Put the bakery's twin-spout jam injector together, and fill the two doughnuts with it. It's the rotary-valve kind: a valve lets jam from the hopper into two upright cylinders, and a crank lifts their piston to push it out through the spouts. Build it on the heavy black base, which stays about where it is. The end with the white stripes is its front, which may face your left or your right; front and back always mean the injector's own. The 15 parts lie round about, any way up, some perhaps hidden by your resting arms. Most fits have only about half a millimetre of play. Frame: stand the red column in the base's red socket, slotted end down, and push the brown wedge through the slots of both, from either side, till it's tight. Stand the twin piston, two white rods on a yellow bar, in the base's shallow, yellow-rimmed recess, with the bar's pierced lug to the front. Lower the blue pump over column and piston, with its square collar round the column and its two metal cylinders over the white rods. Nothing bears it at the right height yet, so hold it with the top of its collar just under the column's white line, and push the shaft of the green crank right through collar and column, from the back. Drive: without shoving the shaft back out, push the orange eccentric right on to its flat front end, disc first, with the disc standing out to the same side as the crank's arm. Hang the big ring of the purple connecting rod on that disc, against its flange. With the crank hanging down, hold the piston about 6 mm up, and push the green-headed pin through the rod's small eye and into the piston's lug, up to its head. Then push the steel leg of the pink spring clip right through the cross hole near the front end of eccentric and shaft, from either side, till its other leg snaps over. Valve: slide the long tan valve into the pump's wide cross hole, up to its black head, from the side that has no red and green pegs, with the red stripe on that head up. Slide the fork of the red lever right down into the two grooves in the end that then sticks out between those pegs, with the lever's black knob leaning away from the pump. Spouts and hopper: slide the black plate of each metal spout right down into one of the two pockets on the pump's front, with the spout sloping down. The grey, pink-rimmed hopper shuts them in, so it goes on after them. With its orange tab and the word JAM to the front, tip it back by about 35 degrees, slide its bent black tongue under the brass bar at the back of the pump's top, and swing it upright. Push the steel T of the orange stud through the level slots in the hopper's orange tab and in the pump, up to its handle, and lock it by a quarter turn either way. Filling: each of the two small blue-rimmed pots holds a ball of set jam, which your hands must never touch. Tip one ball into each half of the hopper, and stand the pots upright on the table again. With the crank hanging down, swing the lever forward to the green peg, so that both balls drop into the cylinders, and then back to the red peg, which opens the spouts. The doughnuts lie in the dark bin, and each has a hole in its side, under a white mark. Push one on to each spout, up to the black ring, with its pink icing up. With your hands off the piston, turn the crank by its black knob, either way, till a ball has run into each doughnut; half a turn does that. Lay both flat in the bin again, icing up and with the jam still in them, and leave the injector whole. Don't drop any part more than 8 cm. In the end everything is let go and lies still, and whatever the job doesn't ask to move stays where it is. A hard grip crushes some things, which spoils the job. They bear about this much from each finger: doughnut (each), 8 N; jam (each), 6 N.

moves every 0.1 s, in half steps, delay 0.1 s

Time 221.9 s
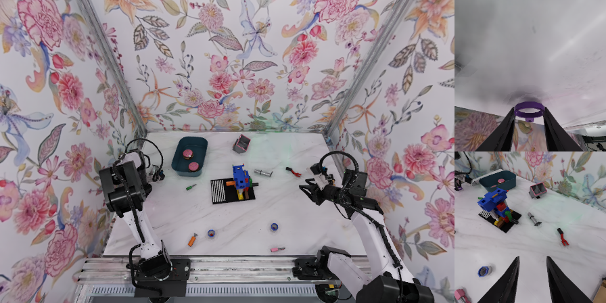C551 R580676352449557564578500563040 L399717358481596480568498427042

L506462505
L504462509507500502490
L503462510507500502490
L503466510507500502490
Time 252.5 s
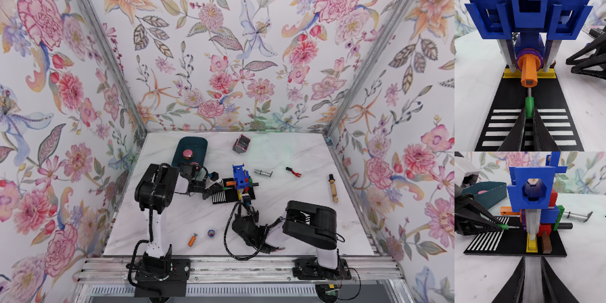C551 R520713349488532594599499513023 L497717368591540511512499401012

R497504535503500500500
R495498529
R493496523
R493494520
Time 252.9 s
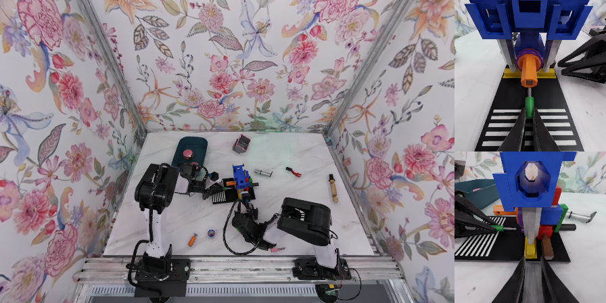C551 R520714353489532594599498512023 L497717368591540511512499401012

R494496525
R496498521
R496498521
R496498521
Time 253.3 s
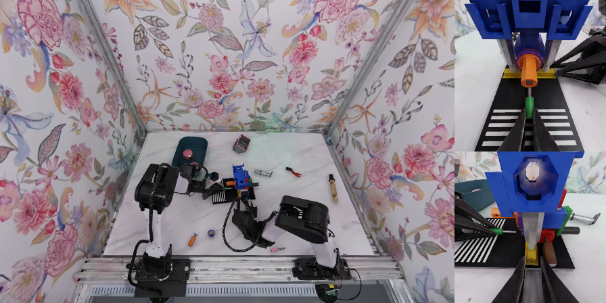C551 R519715356489531594599498512023 L497717368591540511512499401012

R496498521
R497496515
R496494511
R496494508
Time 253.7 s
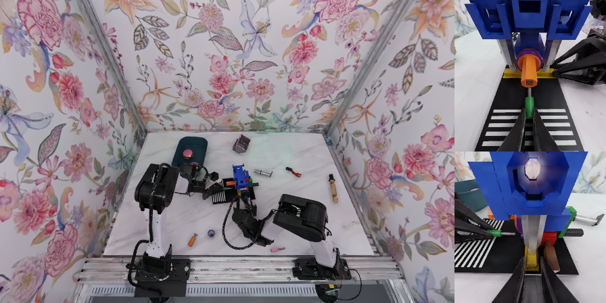C551 R519716358489532594599498513023 L497717368591540511512499401012

R498494507
R499494506
R500494507
R500496507
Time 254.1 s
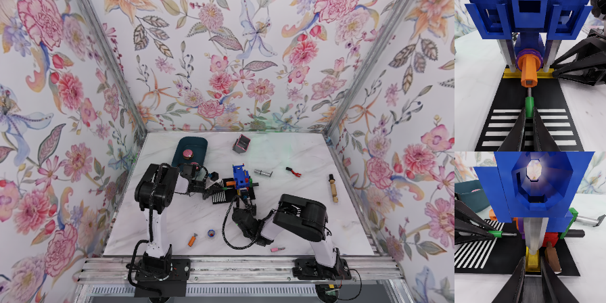C551 R519715358488531594599498513023 L497717368591540511512499401012

R501498504
hold
hold
hold
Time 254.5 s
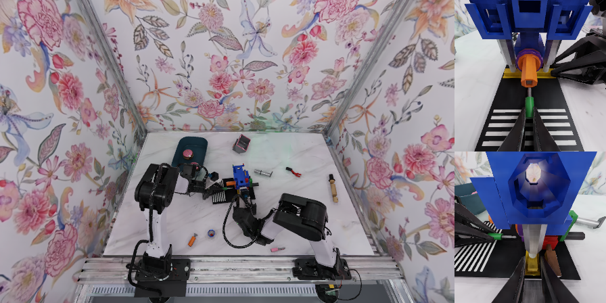C551 R519715359488530594599499513023 L497717368591540511512499401012

hold
R500502497500500500477
R499502496500500500477
R499502496498500501488
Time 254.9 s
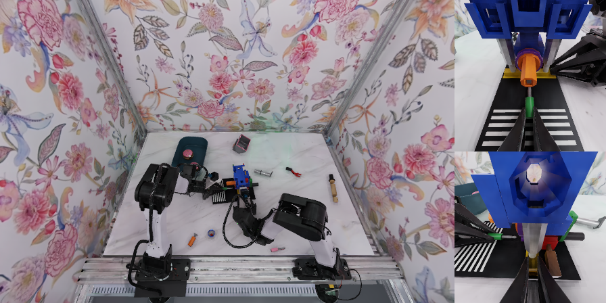C551 R519715359488530594599499513013 L497717368591540511512499401012

R500502497498500501488
R502502499500502500488
hold
R499496498
R500490500500502503490
R500490500
R500490500
R500490500
R500490500
R500490500
R500490500
R500492500
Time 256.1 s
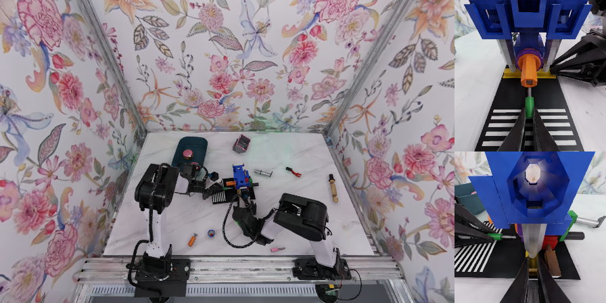C551 R519715359488531594599499513013 L497717368591540510512499401012

R500492500
R498492501
R500492500
R500494500
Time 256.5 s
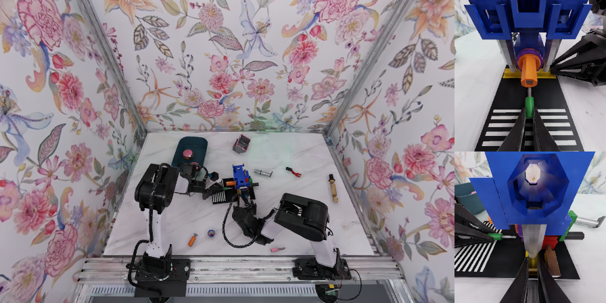C551 R519714359488532594599499513013 L497717368591540510512499401012

R500494500
R501494502
R501494502
R501494502
R500494500
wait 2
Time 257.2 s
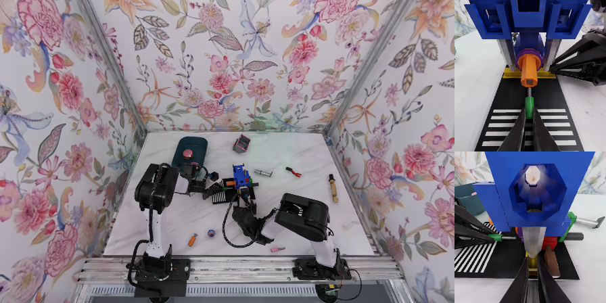C551 R519714359488531594599499512013 L497717368591540510512499401012

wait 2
L506500501
L510500500
L516500501500500497490
L520500503
